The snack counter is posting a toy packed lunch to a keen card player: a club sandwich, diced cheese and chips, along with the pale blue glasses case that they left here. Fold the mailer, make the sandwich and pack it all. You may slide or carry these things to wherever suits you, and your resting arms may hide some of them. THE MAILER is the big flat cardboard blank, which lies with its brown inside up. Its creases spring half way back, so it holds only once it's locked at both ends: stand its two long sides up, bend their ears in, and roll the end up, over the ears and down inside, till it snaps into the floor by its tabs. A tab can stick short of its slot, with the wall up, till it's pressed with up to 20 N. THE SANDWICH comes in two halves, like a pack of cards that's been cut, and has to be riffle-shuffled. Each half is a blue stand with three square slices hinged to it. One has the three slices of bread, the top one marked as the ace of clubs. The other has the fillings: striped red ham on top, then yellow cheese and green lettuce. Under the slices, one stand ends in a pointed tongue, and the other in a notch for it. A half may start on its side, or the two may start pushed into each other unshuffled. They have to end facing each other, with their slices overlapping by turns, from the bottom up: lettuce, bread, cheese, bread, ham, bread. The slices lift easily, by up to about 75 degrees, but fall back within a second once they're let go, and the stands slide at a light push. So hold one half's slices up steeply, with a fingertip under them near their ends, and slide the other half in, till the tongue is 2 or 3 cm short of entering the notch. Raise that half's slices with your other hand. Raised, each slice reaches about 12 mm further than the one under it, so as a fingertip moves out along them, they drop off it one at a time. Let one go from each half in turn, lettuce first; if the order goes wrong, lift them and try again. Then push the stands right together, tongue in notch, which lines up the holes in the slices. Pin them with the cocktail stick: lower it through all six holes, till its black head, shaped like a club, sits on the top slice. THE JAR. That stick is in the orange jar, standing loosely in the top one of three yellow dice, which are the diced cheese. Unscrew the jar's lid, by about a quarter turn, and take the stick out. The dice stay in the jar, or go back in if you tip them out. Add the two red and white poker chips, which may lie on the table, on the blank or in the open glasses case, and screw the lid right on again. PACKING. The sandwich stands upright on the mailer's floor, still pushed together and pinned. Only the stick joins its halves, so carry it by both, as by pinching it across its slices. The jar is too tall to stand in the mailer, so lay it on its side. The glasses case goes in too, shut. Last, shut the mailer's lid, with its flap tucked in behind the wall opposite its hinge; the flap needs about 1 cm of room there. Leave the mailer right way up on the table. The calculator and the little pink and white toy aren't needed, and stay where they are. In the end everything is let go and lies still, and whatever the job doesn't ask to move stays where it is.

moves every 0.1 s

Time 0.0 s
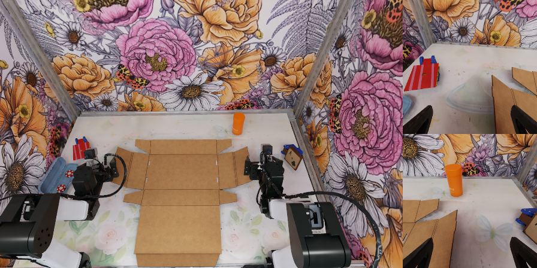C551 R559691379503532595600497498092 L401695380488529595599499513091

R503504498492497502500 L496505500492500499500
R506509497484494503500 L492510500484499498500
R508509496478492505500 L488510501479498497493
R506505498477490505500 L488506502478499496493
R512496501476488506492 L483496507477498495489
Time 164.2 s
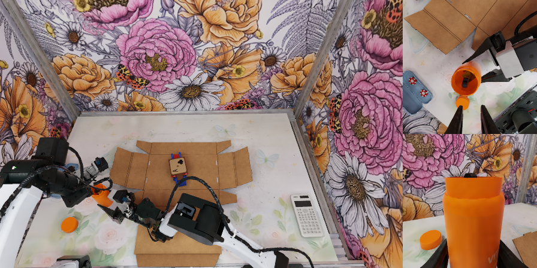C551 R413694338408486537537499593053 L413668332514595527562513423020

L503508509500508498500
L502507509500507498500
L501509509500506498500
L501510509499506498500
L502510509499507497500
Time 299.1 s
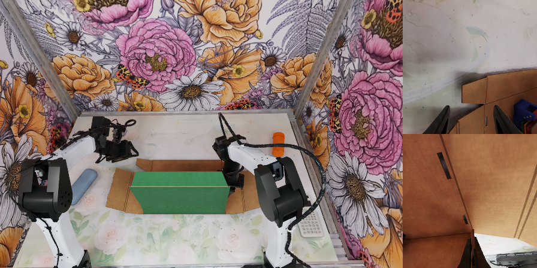C551 R526709346496597474598499480002 L429703389544584531589454497050

R500499498 L503497505504503499500
R500499498 L503496506504503499500
R500499498 L503496506504503499500
L503497506504503499500
L503497506504503499500
L503496506504503499500
L503497506504503499500
L503496506504503499500
L503496506504503499500
L503496506504503499500
L503497506505503499500
L503507506502504499500
L503515506500505499500
L503520505498506499500
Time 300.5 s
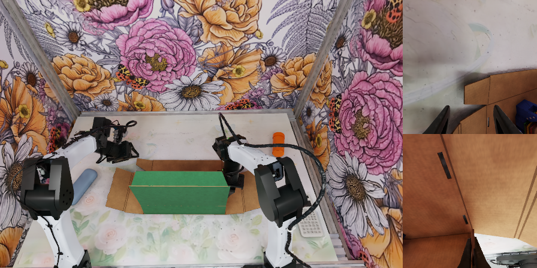C551 R526709345496596474598499480002 L429706389544585528589454498050

L503514504500506499500
L503509505501505499500
L504505506502505498500
L504505507502505498500
L504507505502505498500
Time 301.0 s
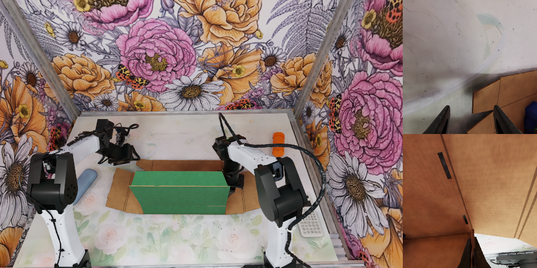C551 R526709345496596473598498480002 L429712389544587523589455498050

L504507504502505498500
L505506505502505498500
L505506506502505498500
L504504506502504498500
L504501505503504498500
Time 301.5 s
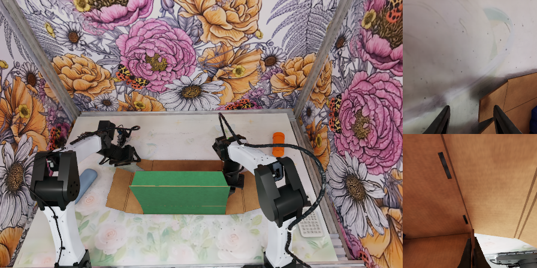C551 R526709345496596473598498480002 L428715390544587521589455497050

L504498504503503498500
L505498504503503497500
L504497504503503497500
L505497504503503497500
L504498504503503498500
L504498504503503498500
L504498504503503498500
L504498505503503498500
L505497505504503498500
L504498504503503498500
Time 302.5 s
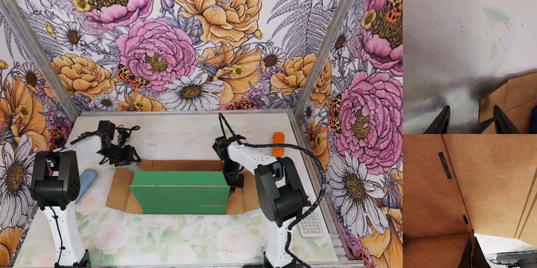C551 R526709345496596473598498480002 L429715390545587520589455497050

L504498503503503498500
L504498504503503498500
L504498504503502498500
L504498504503502498500
L503498504503502498500
L503498504503502498500
L503499504503502498500
L503499504503502498500
L503499504503502498500
L503499504503502498500
L513498503503502499500
